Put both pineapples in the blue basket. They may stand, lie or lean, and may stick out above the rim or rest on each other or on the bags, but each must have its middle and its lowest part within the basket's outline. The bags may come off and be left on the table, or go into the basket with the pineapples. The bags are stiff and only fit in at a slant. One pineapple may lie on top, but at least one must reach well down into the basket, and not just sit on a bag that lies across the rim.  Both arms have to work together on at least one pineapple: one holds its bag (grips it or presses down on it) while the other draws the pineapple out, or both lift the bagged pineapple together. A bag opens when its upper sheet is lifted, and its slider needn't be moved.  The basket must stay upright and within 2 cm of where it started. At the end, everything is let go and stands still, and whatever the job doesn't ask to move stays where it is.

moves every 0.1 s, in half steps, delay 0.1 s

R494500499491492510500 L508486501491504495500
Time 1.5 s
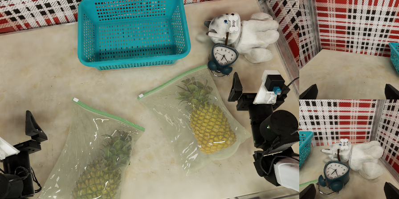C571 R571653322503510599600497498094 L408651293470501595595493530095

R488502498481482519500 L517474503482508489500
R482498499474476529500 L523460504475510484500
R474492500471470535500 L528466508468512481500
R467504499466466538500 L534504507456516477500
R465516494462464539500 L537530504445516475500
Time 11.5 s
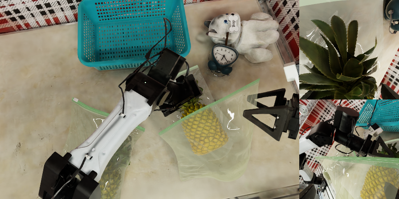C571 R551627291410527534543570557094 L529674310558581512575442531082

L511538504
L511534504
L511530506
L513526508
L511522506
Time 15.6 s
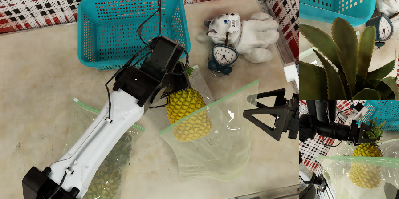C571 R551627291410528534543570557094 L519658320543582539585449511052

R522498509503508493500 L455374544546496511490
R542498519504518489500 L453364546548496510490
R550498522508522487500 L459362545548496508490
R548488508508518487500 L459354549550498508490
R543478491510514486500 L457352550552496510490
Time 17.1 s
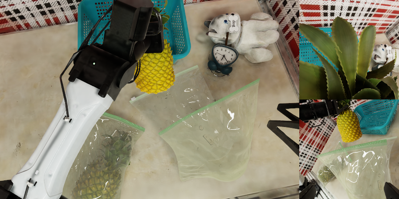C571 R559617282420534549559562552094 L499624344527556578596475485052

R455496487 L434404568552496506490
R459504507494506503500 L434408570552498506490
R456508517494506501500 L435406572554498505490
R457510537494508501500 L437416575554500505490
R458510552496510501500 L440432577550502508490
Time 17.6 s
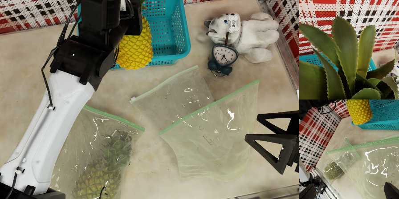C571 R548617277418536545556563554094 L486619357522540589597486482052

R463510559498512500500 L447450574546502509490
R466516575498512500500 L457482570540504508490
R466520587496512499500 L464500565536504508490
R468522586498510498500 L471502555534504507490
R467526584496508499500 L477514546531504503490
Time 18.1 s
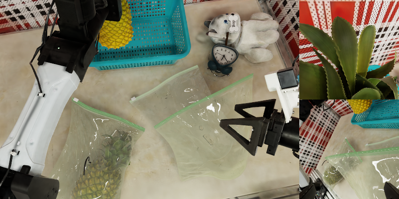C571 R538622286418540542557566549094 L474618369521525594598495480052

R469526584496506499500 L480526538529502501490
R468518578500504500500 L485530531526502500490
R469516580500502500500 L490538526524502500490
R467512580502502502500 L491542522522502498490
R468510578504500501500 L493538517520502497490
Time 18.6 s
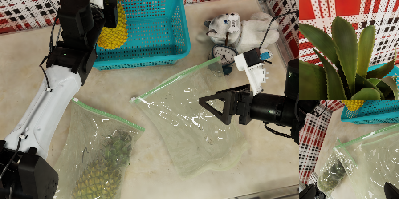C571 R532633299419547536559571539094 L471631374521521595598499478052

R468520574502500500500 L492536515520500497490
R467526572502500500500 L492534513520500497490
R469526568502498500500 L494530513520500497490
R471534568500498500500 L494524511518500497490
R471538568500498498500 L494520511517500495490
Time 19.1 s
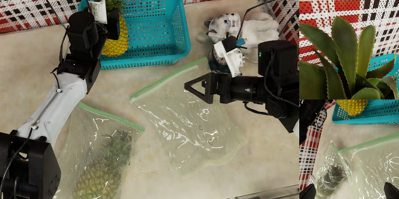C571 R527643311420551531560573533094 L470645375522520596597500478052

R472538561500498500500 L491512510517498495490
R472540553500498498500 L493496509515498495490
R476536549500500500500 L493490507514498498490
R477530544502500500500 L491490508512498498490
R480524540504500499500 L491490506512498498490
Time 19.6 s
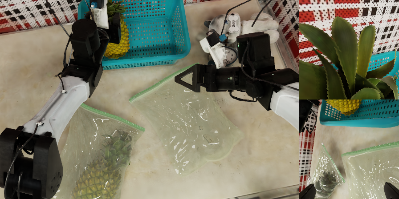C571 R523655320421555525561574528094 L471649375522517596597500478052

R483518533 L491490506510498498490
R486514529506500501500 L493490505510498498490
R488510526 L493490505510498498490
R487512522504500499500 L495492505508498499490
R489514520 L496494503
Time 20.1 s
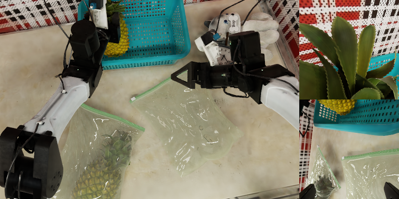C571 R521659323421556524561574527094 L470648376522514597598500478052

R489516518502500500500 L498494502
R491522518500500498500
R492522515
R496522511
R497522507
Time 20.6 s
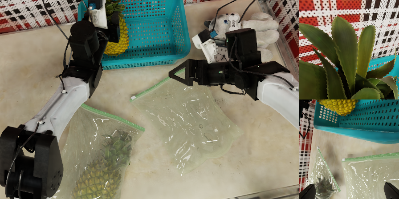C571 R520660325420555524560575528094 L470648376522512597598500478052

R497522507
R497522507
R499520506
R499518504
hold
R496492501
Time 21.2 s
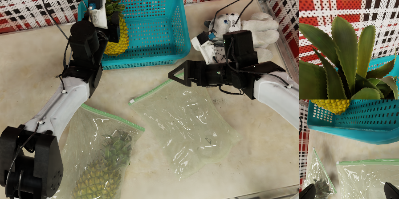C571 R520664326422558523562574526094 L470648376522512597598500478052

R498492500
R498492500
R500492500
R500492500
R500494500
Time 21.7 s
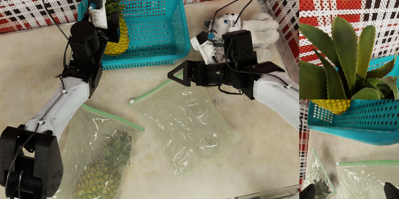C571 R519664326422557524562574527094 L470648376522512597598500478052

R500494498
R500494498
R500494498
R500494498
R500494498
R500494498
R500494498
R500494498
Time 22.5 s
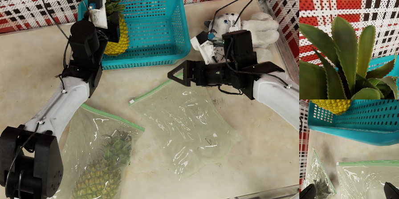C571 R519664326422557524562574527094 L470648376522512597598500478052

R500496498
hold
hold
hold
L500500500500502500540
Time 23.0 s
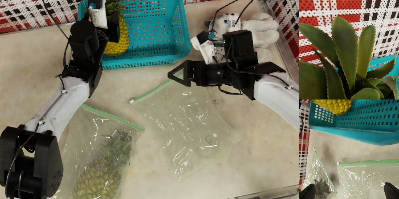C571 R519663326421557524562574527094 L470648376522512597598500478052

L500500500500502500540
L500500498500502500536
L500506498498500500505
L500508498
L500508498
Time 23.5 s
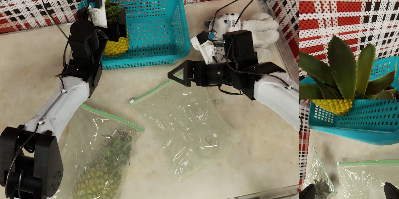C571 R519663326421557524562574527094 L470647376522511597598500478093

L500508498
L500508498
R497476492 L494484477
R493452483 L491460455
R487436468500502502500 L480436428494498499500
R481430459500506502500 L474390415499496496500
R480446451496510501479 L470370414501494492500
